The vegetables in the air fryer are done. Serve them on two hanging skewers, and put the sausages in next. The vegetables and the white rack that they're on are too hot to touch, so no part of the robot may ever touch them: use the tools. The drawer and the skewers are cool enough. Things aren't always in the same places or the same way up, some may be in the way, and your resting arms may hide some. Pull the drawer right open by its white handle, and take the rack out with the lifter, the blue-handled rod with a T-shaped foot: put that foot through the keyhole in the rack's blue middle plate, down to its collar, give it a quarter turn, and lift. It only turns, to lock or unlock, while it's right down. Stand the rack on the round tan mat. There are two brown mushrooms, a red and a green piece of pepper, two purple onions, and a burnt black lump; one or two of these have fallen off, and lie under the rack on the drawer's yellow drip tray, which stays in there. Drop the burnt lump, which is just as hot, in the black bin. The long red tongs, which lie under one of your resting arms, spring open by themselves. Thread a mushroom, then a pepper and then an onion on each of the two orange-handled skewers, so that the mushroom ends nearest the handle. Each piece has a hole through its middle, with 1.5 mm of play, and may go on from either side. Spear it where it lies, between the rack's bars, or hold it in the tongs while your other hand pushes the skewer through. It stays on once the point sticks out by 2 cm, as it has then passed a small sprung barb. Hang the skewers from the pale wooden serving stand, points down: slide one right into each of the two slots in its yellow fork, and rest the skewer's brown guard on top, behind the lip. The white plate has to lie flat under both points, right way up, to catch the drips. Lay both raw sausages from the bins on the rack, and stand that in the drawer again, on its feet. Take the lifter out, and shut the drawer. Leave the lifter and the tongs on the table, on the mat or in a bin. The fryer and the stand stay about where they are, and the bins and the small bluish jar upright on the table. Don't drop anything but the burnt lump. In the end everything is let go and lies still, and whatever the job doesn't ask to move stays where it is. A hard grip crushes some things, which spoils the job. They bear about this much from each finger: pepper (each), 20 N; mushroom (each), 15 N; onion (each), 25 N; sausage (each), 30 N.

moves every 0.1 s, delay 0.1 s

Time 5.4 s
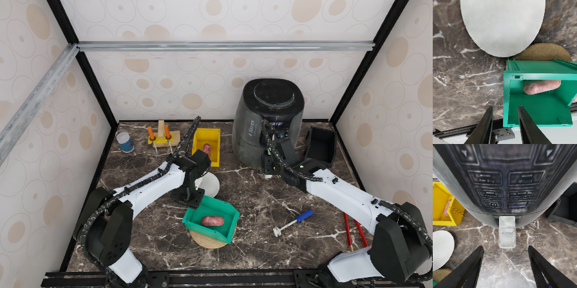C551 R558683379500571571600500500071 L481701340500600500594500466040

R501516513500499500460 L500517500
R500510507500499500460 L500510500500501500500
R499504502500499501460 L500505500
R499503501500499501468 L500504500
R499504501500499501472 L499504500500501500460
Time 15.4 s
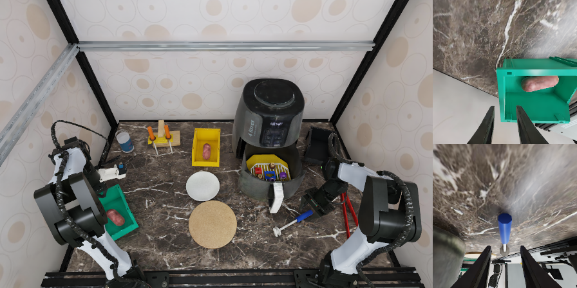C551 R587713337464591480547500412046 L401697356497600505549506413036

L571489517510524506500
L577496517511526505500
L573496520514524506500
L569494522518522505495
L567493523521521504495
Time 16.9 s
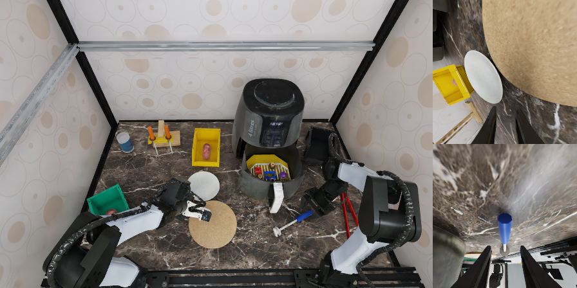C551 R587713337464591480547500412046 L481714352527581553463559428030

L509484515510497495500
L507485514508496496500
L506487511507497496500
L506488510506497497500
L505489509505497497500
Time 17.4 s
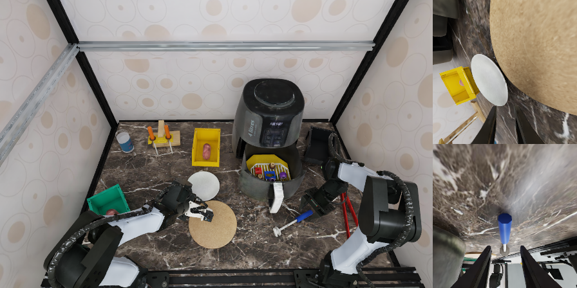C551 R587713337464591480547500412046 L483712354528577557465564431030

L503492506504498498500
L502493505503499498500
L501495503
L501497501
L500498501
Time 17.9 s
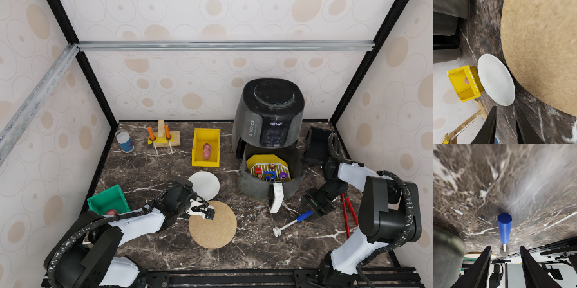C551 R587713337464591480547500412046 L483710355529575560467567433030

hold
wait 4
R500509504502500500500 L502503506503506500500
R500518507503501500500 L504509511505513499500
R500523504 L501519509503511500500
R499526497499501501500 L498529502498507501500
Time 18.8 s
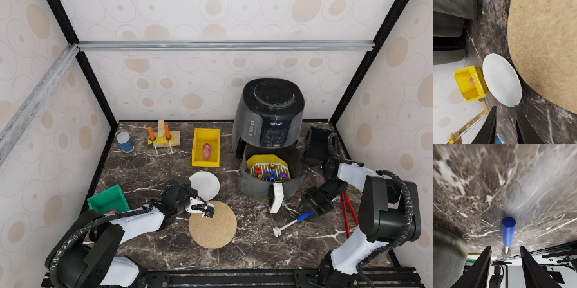C551 R588716339464592483547502412046 L483711359532572562465570437030

R498518494 L502524499497505501500
R498511494498500501500 L504515502497503501500
R498506495 L506509506498503500500
R498505494 L508506509498502500500
R498505494498500501460 L508503509
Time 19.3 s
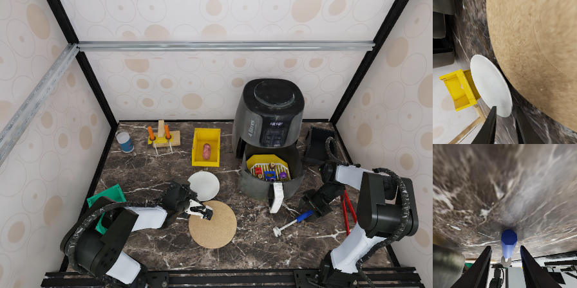C551 R588719339464592482547501412046 L484717359532574559462567436030

R498505494498500501460 L506501506
R498505494498500501476 L504502502
R498505494498500501484 L504503501
R497504492496500501484 L504503501499502500471
R497503489495500501484 L504503501499502500471
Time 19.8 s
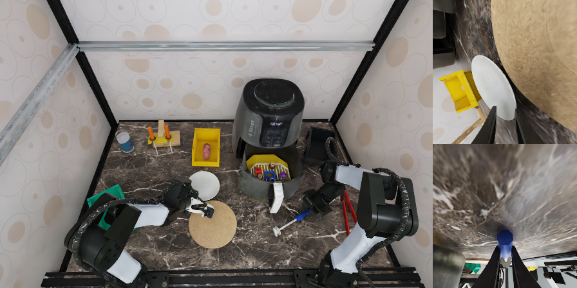C551 R588719339464592482547501412017 L484717360532574559462567436011

R497490485493500501490 L503501502499502499490
R496477482492500501490 L502501500
R497456482495499500490 L502502499
R499438488501498497490 L501502499
R502420495514495493490 L498491496503501498496
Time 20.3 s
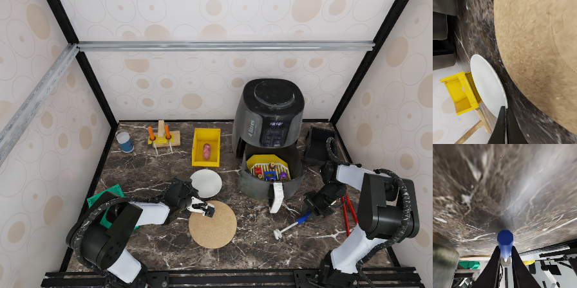C551 R588712336464591479547498412017 L485717361534574558462567436005

R502413494521493490490 L495480492506501497496
R501412489524491488490 L493470488509500495496
R501413488525491488490 L492463488512500494497
R502414491526492487490 L494473493509499495497
R504415494527492486490 L497483498506499497497
